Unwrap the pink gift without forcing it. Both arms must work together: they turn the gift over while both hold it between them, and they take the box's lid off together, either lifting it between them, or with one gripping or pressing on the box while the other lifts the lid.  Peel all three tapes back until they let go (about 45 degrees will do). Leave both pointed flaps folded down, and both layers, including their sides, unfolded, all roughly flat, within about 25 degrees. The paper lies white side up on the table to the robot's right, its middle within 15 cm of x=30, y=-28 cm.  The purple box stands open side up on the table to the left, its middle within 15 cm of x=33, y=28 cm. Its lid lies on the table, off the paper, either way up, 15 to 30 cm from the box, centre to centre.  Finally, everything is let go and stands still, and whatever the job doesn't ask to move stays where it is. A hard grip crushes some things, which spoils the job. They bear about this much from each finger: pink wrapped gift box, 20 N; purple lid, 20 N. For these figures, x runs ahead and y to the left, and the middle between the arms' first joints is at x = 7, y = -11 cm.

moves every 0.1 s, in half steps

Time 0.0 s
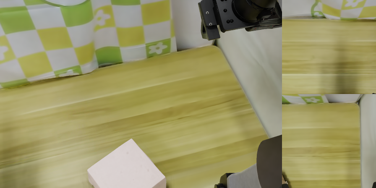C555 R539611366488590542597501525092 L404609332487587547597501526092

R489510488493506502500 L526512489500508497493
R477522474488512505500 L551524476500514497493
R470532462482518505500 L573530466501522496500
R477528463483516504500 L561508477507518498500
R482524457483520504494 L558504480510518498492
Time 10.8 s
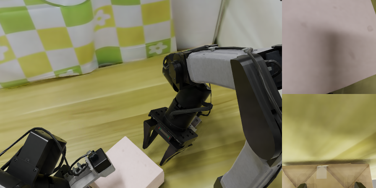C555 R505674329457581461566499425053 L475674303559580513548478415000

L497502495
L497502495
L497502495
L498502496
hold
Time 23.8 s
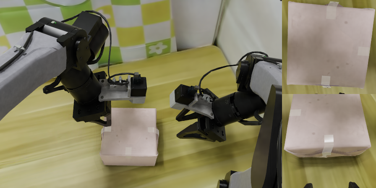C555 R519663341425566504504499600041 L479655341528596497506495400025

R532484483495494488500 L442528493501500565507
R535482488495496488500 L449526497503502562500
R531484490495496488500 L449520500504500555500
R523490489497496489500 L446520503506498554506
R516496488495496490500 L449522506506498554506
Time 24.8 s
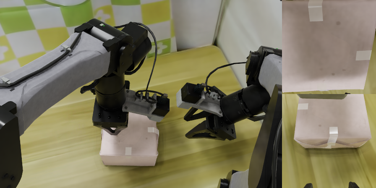C555 R523660339429570501502500600041 L482659339500600497496497400035

R505500497 L441508509508494536500
L442510510508494534500
L445510510506494532500
L447510509506494532500
L449510508506496529500
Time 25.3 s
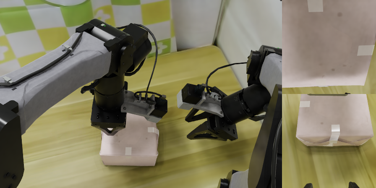C555 R524660339429571500501501600041 L481659339496600497497497400035

L457506509507498525500
L464502510508498521500
L471502509507500517500
L478504507505500512500
L485504505503500508500
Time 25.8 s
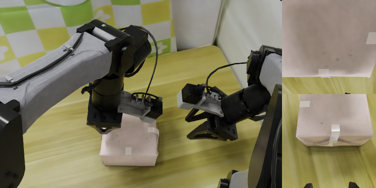C555 R524660339429571501502501600041 L476659340487599499499499400035

L490504502
L496504499
hold
hold
hold
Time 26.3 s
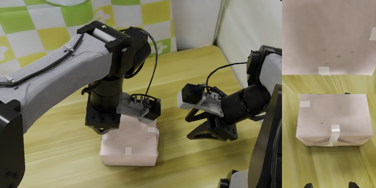C555 R524660339429571501502501600041 L475660340485599500499499400035

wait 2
L507512504
L510520507
L513528509501502499500
L518526513
L521518516505504494500
L521512519508502494500
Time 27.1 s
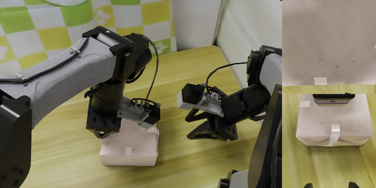C555 R524660339429571501502501600041 L475664340483598497499497400035

L519510515508502494500
L518510513507502495500
L518510513507504495500
L518510513507504495500
L518510513505504494500
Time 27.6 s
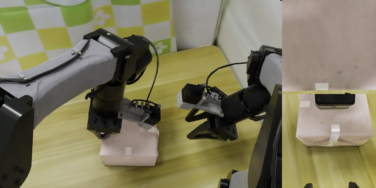C555 R524660339429571501502501600041 L475665340483599497499497400035

L516512512504502496500
L516516509504502496500
L516512509504502496492
L516510509504502496492
L516510506503502494484
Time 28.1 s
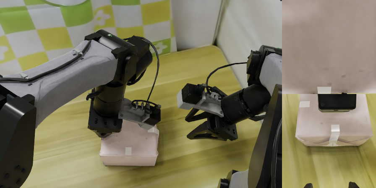C555 R524660339429571501502501600041 L475666341483598498499498400026

L517510505503504494484
L517510502500502494486
L515510498498502493492
L515508498497502495495
L514510496497502495500
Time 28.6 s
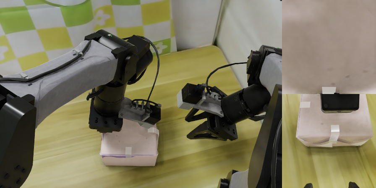C555 R524660339429571501502501600041 L475666342482598500499499400012

L514508496497502495500
L514508496497502495490
L514508496497502495490
L514508496497502495504
L513508498
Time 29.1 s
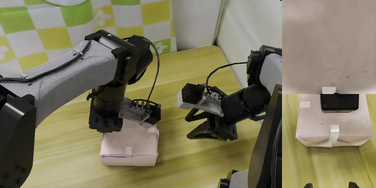C555 R524660339429571501502501600041 L475666342482598500499499400012

L513508498
L514508496498502496490
L514508496
L513508498498502496504
L513508498
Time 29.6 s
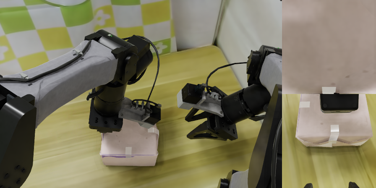C555 R524660339429571501502500600041 L475666342482598500499499400012

L513508498
L513508498497502495490
L513508498
L513508498498502496504
L514506499500502492500
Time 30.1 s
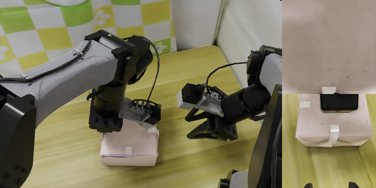C555 R524660339429571501502500600041 L475666342482598500499499400012

L513504501501502490500
L511502499499502486490
L511500499500502482490
L511498499499502475504
L511498499498500469500
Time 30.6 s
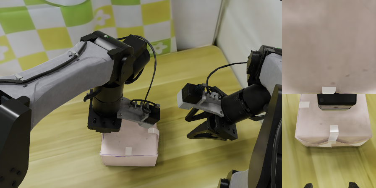C555 R524660339429571501502500600040 L475666342487599501497500400012

L511496499498500463500
L511494499498500460490
L511494499498500455490
L510492501497500452504
L513492501498500463500
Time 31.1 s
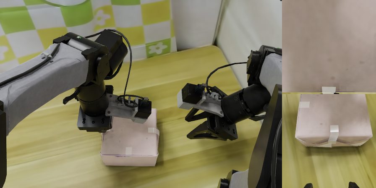C555 R524660339429571501502500600040 L475666342506600500498500400012

L513494501499500475500
L510494501499502486490
L508494500499502489490
L507494498501502490504
L507494498500502492500
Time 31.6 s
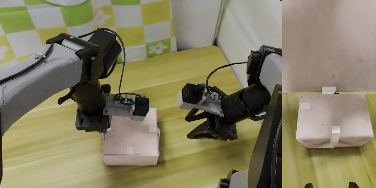C555 R524660339429571501502500600040 L475666342512599499499499400012

L507494498500502492500
L507494498500502492490
L507494498500502492490
L507494498500502492504
L507494498500502492500
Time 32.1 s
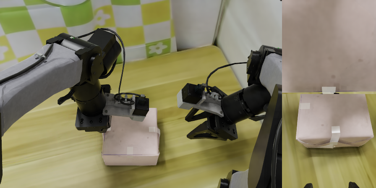C555 R524660339429571501502500600040 L475666342512599499499499400012

L507494498500502492500
L507494498500502492490
L506492500499502483490
L504492498499502475504
L504490498499502465500
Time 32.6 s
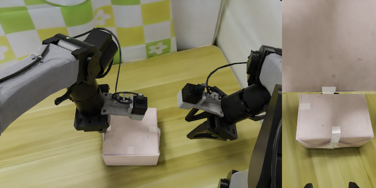C555 R524660339429571501502500600040 L475666342517598499500499400012

L503490500499504459500
L503488500502504453490
L501486501502504450490
L500486500501504448504
L500484500501504445500
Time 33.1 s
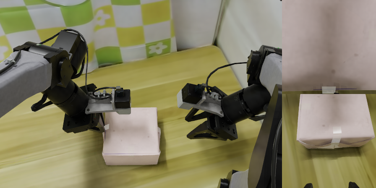C555 R524660339429571501502500600040 L475666342542591498500498400012

L499484499503504446500
L496484499503504446490
L496484499504504450490
L496484499503504452504
L496484499503504460500
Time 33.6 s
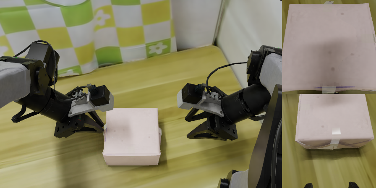C555 R524660339429571501502500600040 L475666342572570497499497400012

L494482500502502467500
L493484499505502480490
L492484500504500490490
L489484503505498497504
L486484506
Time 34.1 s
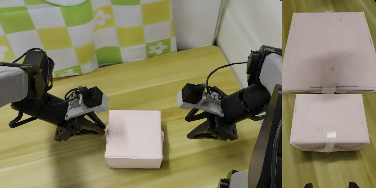C555 R524660339429571501502500600040 L476666340580560495496497400012

L485484508
L485484508504498501490
L485484508
L489484506504498501504
L493484505
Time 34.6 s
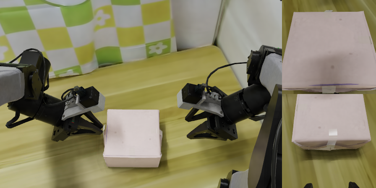C555 R524660339429571501502500600040 L474666341580560496497498400012

L499484504
L499484504504500501490
L499486504
L499490504504500501504
L499496504
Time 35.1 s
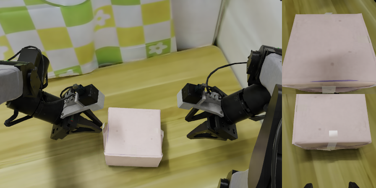C555 R524660339429571501502500600040 L474664341580560497497499400012

hold
L500502503501500501490
hold
L495502503501500501504
L490502502
